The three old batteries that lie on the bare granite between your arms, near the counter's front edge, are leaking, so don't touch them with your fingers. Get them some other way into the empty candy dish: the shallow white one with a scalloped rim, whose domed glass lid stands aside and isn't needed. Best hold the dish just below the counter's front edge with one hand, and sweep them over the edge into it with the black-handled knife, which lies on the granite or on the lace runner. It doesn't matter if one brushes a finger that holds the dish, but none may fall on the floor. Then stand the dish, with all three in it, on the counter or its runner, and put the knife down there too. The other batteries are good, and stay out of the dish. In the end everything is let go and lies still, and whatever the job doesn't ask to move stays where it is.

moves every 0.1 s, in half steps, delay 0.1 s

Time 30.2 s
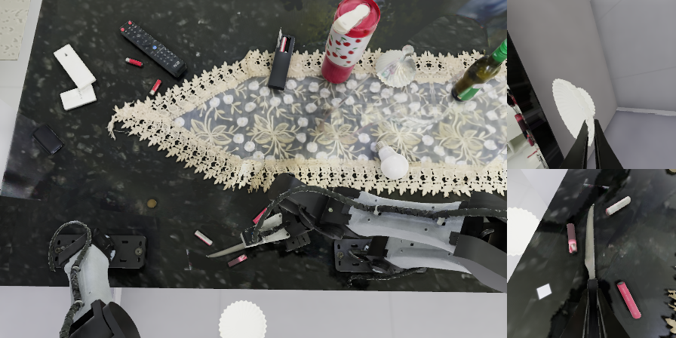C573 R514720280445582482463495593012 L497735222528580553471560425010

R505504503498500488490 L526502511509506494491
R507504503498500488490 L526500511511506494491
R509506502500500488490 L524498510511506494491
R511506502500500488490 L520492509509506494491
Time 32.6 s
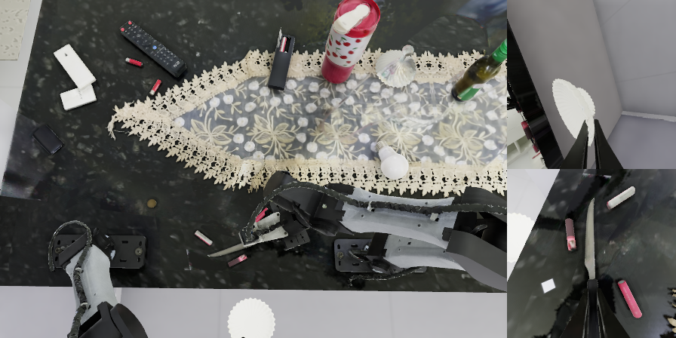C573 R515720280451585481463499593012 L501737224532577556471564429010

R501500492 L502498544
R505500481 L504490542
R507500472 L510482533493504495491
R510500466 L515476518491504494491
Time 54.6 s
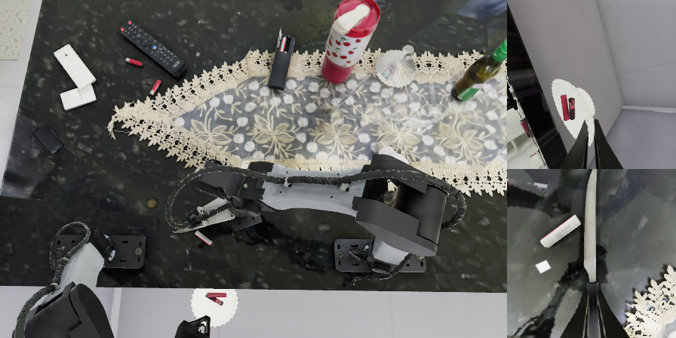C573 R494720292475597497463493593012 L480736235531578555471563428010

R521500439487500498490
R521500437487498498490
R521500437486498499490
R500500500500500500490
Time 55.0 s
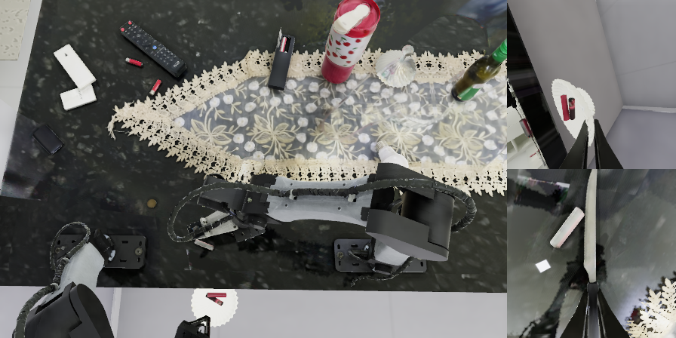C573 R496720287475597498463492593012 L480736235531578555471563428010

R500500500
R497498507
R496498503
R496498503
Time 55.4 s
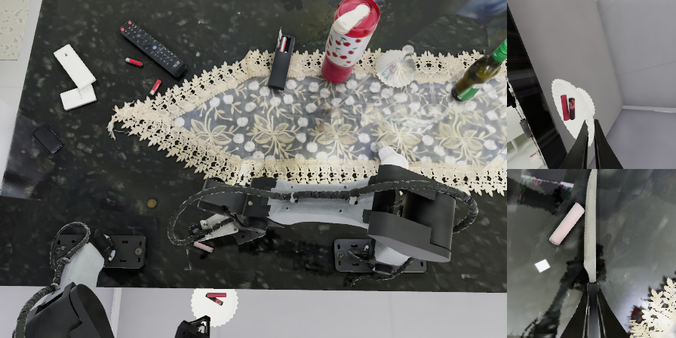C573 R497720286476597499463491592012 L480736235531578555471563428010

R496498503
R498492498499498494490
R501486496500498488490
R503486485497498484490
R510490476495500485490
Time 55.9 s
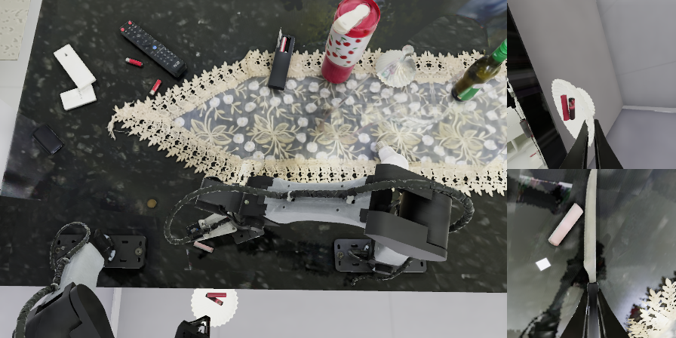C573 R496720286478597499463492593012 L480736235531578555471563428010

R516494467492500487490
R519496458487500486490
R520496454488500488490
R518496452488500492490
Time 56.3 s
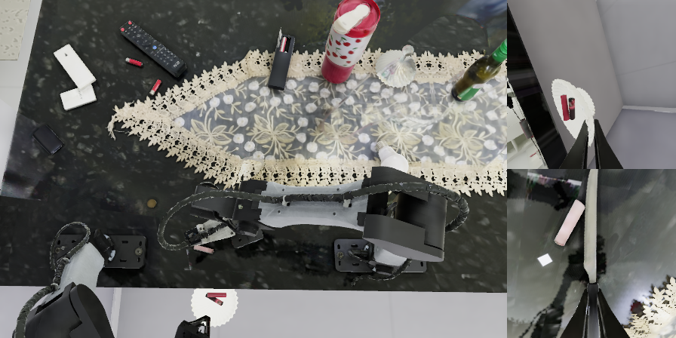C573 R497719284483599500462494592012 L480736235531578555471563428010

R515496450489500494490
R516494452489500498490
R516494452490502500490
R516492452490502502490
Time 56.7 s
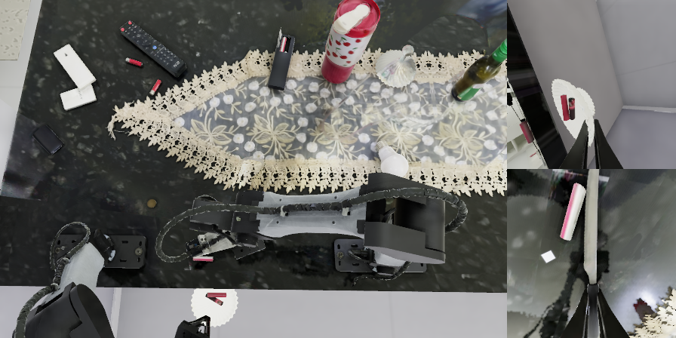C573 R499719278488599499462497592012 L480736235531578555471563428010

R511488451492500503490
R508484454492500503490
R506482454491502506490
R506482454491502506490
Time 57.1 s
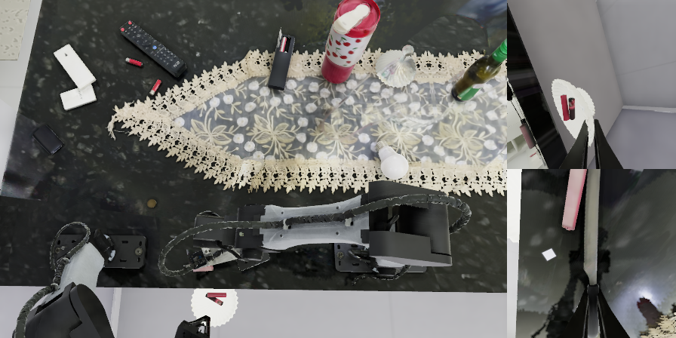C573 R502720273490600500461497592012 L480736235531578555471563428010

R505482452489502506490
R504482453489502508490
R502482455489502508490
R500482455487502508490
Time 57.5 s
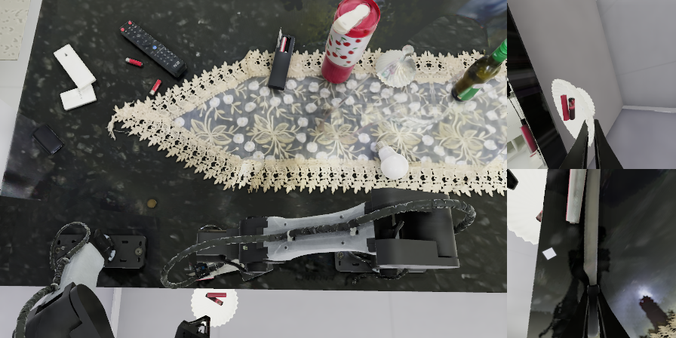C573 R504720269491600501461496592012 L480736235531578555471563428010

R498482454487502508490
R498482454487502508490
R499482451487502508490
R499482451485502509490
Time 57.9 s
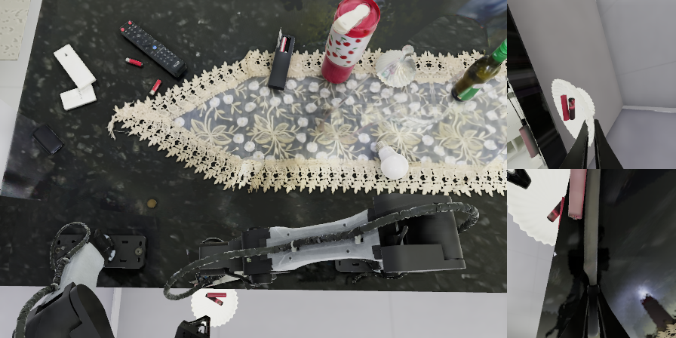C573 R506720265492600501461496592012 L480736235531578555471563428010

R499482451485504509490
R497482450485504509490
R494466456484502513490
R492452465482502515490
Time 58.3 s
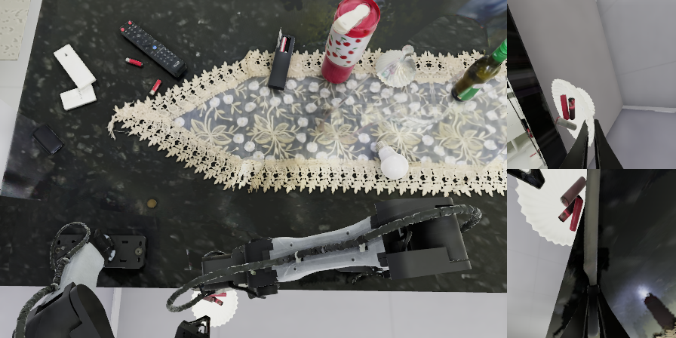C573 R507720261492600502461495592012 L480736235531578555471563428010

R487432482479502520490
R481414495478502526490
R478426500480500524490
R478444500482500522490
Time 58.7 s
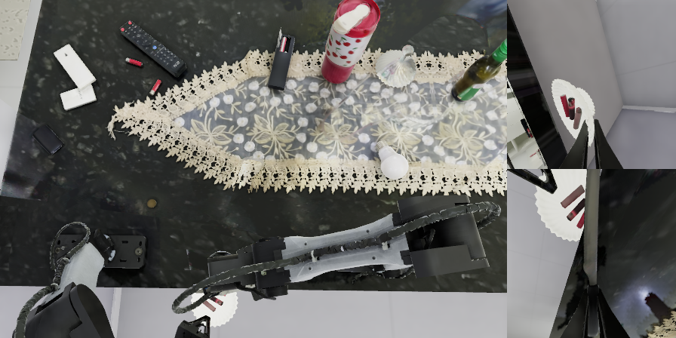C573 R509714261488599500463496593012 L480736235531578555471563428010

R477460496483496517490
R475464494483496517490
R473462497483496519490
R472462493485496519490
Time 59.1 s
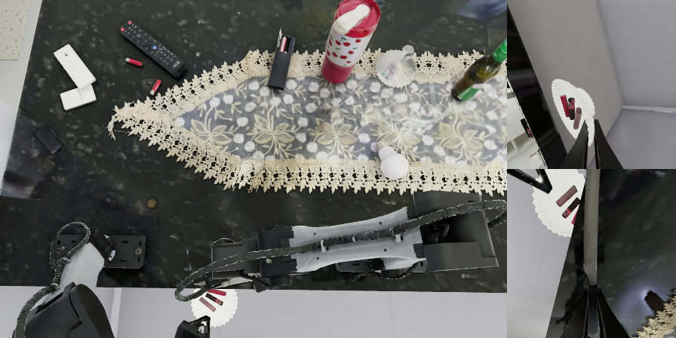C573 R510712264488599499464497593012 L480736235531578555471563428010

R471464487485494519490
R472466483485494519490
R472466481485496519490
R470466483485498519490
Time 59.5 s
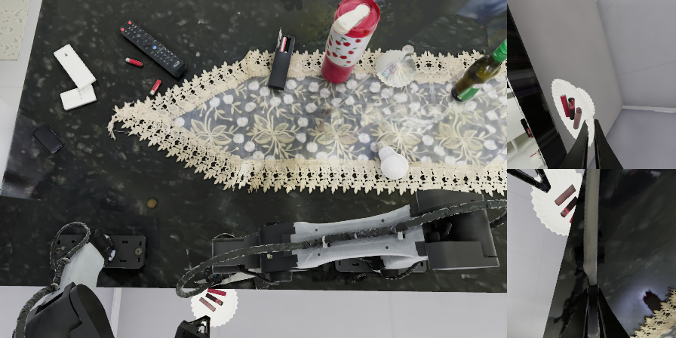C573 R510712265488599499463497593012 L480736235531578555471563428010

R472466483485498519490
R473470485487498517490
R475478486490498514490
R480488489494498509490
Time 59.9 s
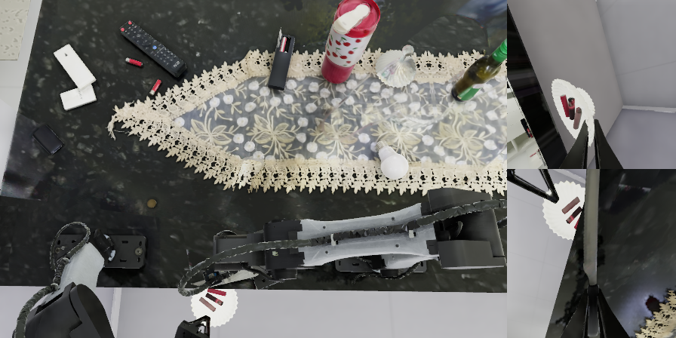C573 R509709264484599495463499593012 L480736235531578555471563428010

R485492495497500507490
R489494498
R494496501
hold
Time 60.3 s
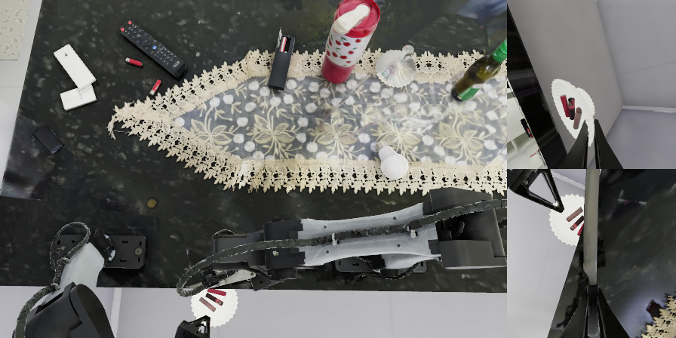C573 R507708263480598492462500593012 L480736235531578555471563428010

hold
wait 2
R501502518502506498490 L505498485
R503502536503510495490 L511498470
R503502560505516493490 L517496448
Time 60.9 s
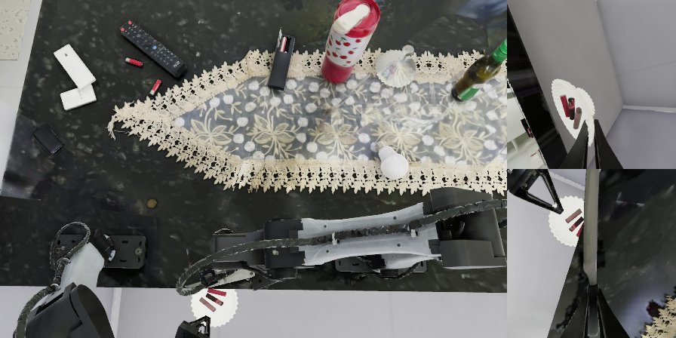C573 R506708264479598492464500593012 L481736234531577555470563428010

R507504574506520489490 L519496438
R513508583505522485490 L514470453502498502491
R518516586507522480490 L509446472507498503491
R520520586506520479490 L501422496511498504491
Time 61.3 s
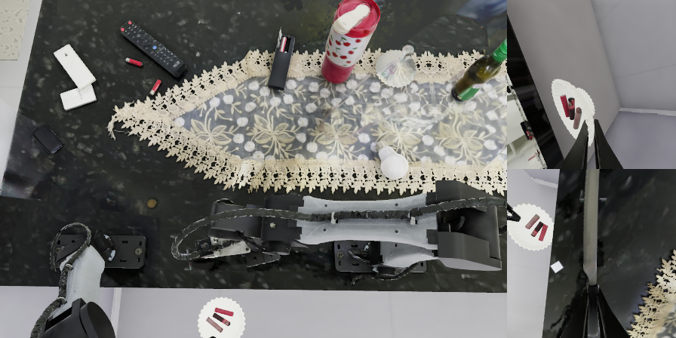C573 R504706273478597495474499597012 L485735224533578554471562428010

R521520584504520477490 L498410509515498505491
R521524582504520477490 L499400514515498503491
R521530582502520477490 L501390514514498499491
R523550559502514479490 L503390530512500498491
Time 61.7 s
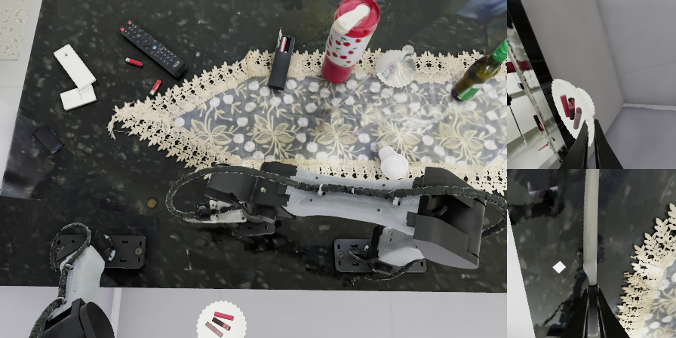C573 R504707289483599499490499600012 L485725222529575559469566431010

R523564538501508482490 L505396548511500496491
R519568515501502486490 L503422573509500496491
R517572503500498488490 L502448591509502496491
R518564499500498490490 L503472603510502498491
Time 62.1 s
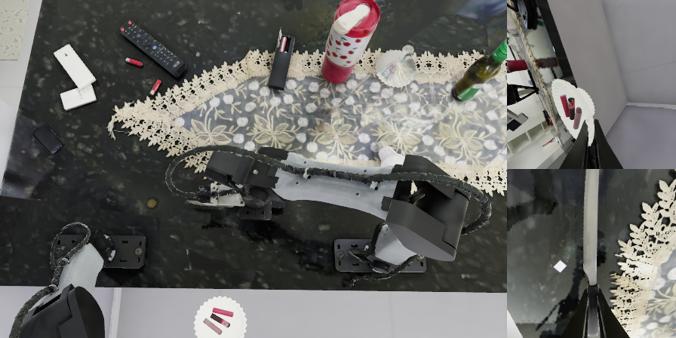C573 R505712296488599501497498600012 L485714227529574561470568433010

R516554499500498490490 L506484597506504497491
R516540497501498492490 L514488585499506494491
R516534497501498492490 L517488580497506492491
R522532496498498490490 L520488578496508491491
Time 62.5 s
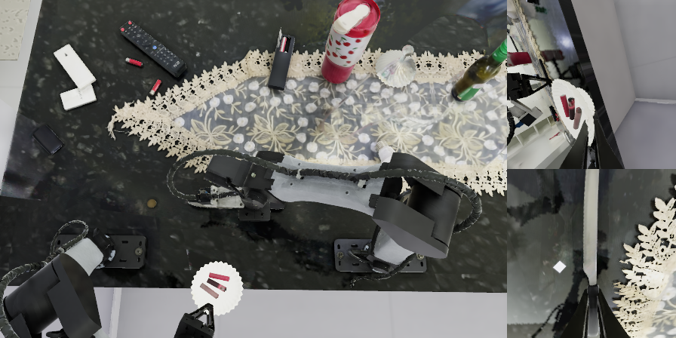C573 R504716296487599501497498600012 L483713244526572565469569435010

R524530496498498488490 L521490571498508490491
R525530493498498488490 L521490549498508490491
R526530495499498486490 L521496539498508490491
R524526496500498488490 L522504531498508488491
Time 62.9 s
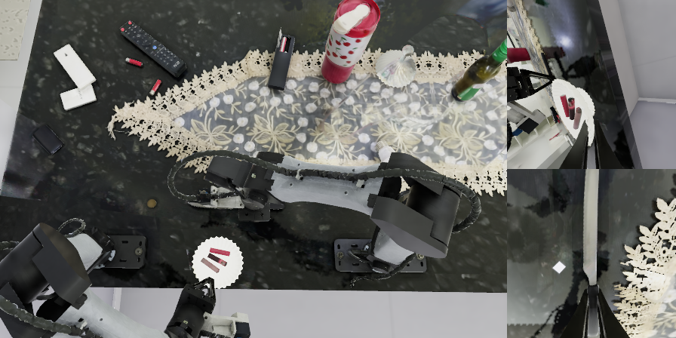C573 R505718296488599501496498600012 L483713255525573564468569435010

R514514497499498492490 L518508533500506488491
R508504499 L519504527500506488491
R504502499 L521502514500506488491
R504502499 L521502506497504486491
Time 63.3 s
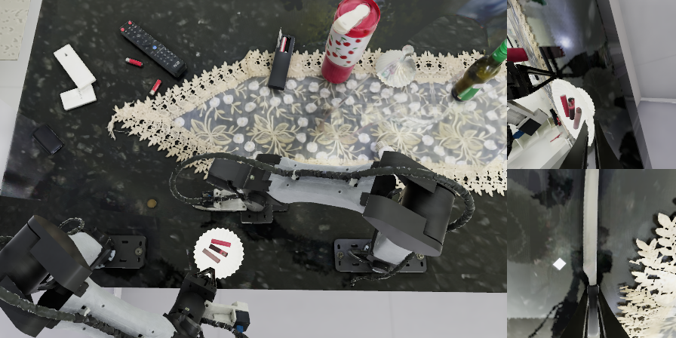C573 R506720296491600501495499600012 L483716260525573564467569435010

R504502497 L521504504497504486491
R504502499 L517506505500502488491
R504502499 L517504505500502488491
R504502499 L517504505500502490491
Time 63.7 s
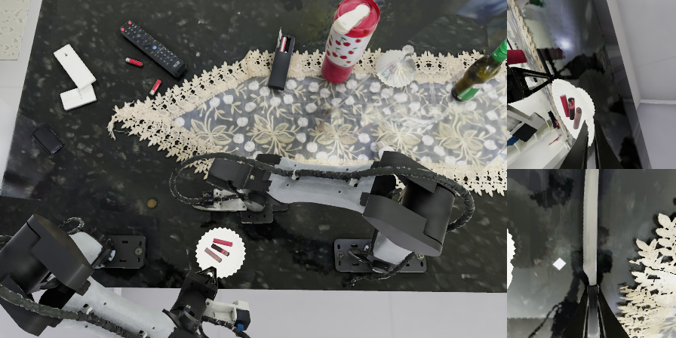C573 R506720296491600501495499600012 L484718261527573563467568435010

R504500499 L515510505501502492491
R504500497 L511508504501502492491
L509508504501502494491
L507506503
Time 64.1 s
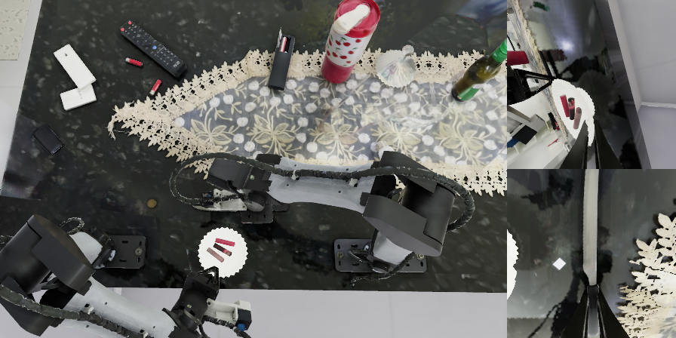C573 R506720296491600501495499600012 L485718261529572563469569435010

L506506501
L506506501
L506506501
L506506501
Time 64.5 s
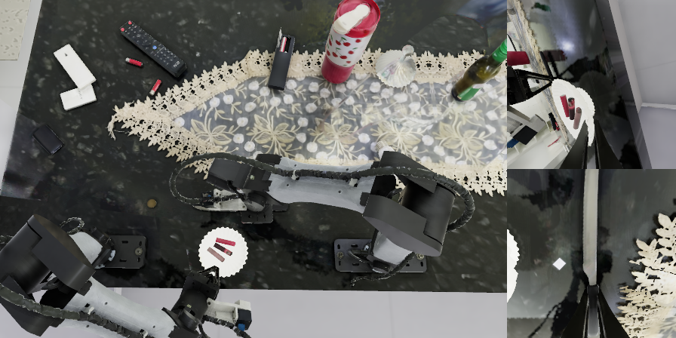C573 R506720296491600501495499600012 L485718261530572563469570436010

L504506499
L502506500
L500506498
L498506498
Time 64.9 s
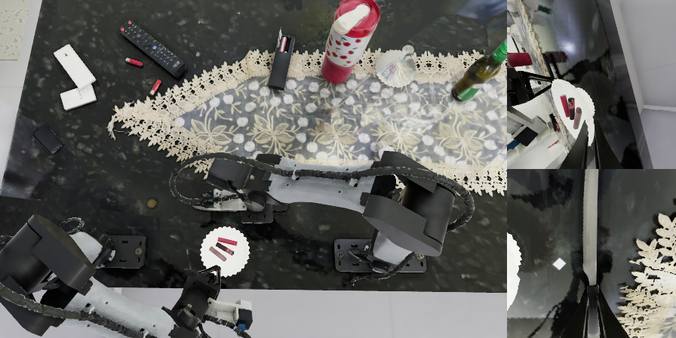C573 R506720296491600501495499600012 L486718261532570564470571436010

L498506498
L498506498
L496504499
L495504497
L495504497
L496504499
L496504499
L496504499
L496504499
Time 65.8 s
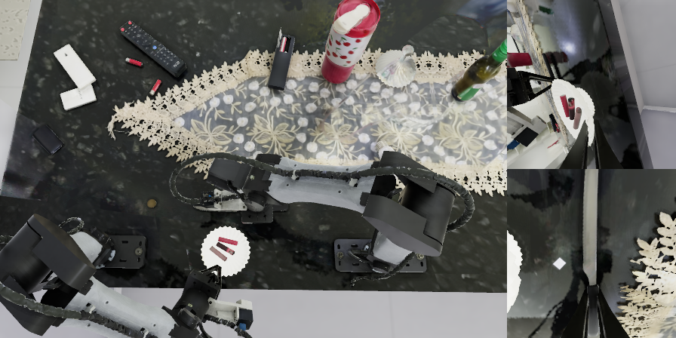C573 R507720295491600500495499600012 L487718262532570564470571436010

L496504499
L498504498
L498504498
L498502498
L498502498
R500500502500500500520 L498502498498498502514
R500500502500500500520 L498502500498498502513
R500500502500500500517 L500500500498498500511
R497500505 L505492503
R497484505 L501480494
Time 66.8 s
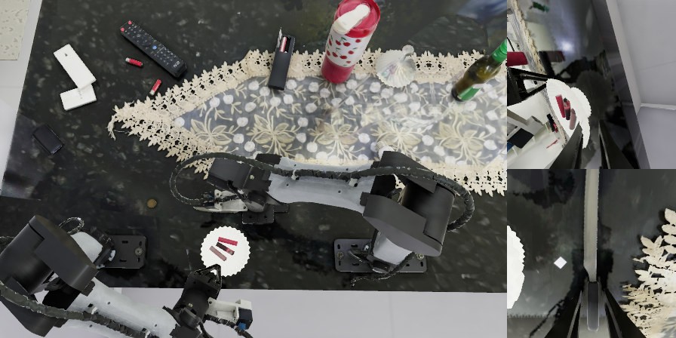C573 R507720295492600499495500600031 L486719261530572562469569435022

R497468505 L497470484
R497444505 L493458475
R491420506503500506500 L494444469501500494500
R491410506503500508500 L497426470502500491500
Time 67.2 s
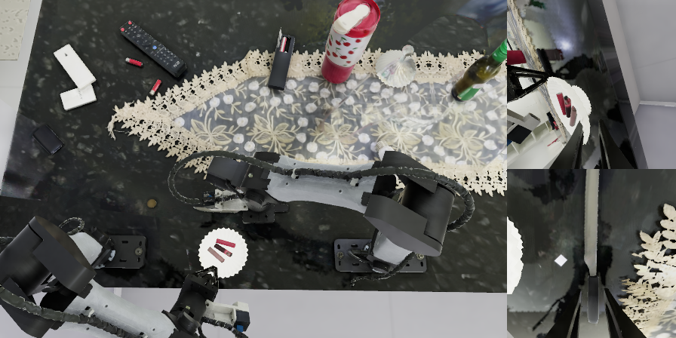C573 R508717295495600499495501600031 L484718259528573562468568434022

R494408503504500509500 L496410476502500491500
R498432500503500508500 L500416488502500491500
R502456500 L501430496504500491500
R500470500 L500446502505500493500
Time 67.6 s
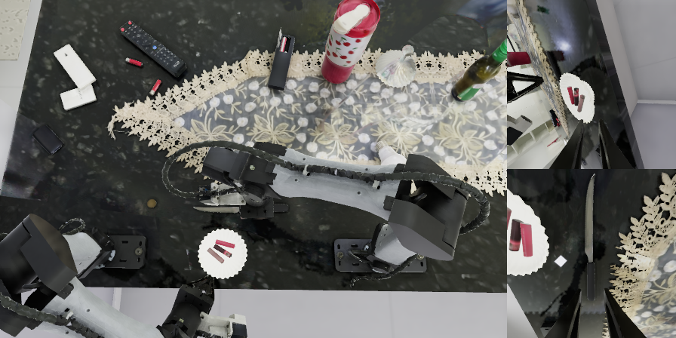C573 R507708296494600500495500600031 L483710255528574561468567434022

R496472501501500506500 L502454500505500493500
R491470504504500509500 L508452497502500491500
R487472504504500511500 L509454496502502489500
R487474504504500511500 L511460496502502487500
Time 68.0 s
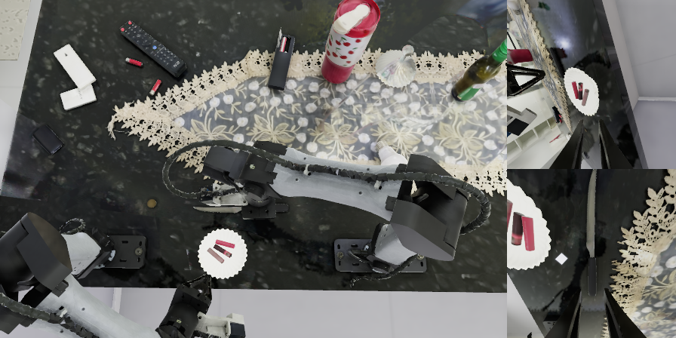C573 R508707295496600499495501600031 L481707255526573563467568434022

R487474504504500511500 L510466498502502487500
R487474504504500511500 L512468498502502487500
R487478504504500509500 L514468497502502487500
R490484502501500508500 L513468496502502487500
